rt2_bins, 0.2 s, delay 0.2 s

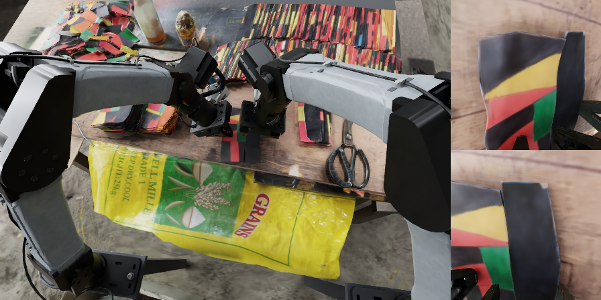R 353 0 19, 0 24 -97, 1 -97 -24, 47. L 352 60 15, 0 -53 -85, 1 -85 53, 0. Camera 60 0 576, 40 11 -91, 12 -99 -7

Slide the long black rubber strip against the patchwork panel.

0 127 125 135 129 128 128 126 130 126 138 124 123 128 255
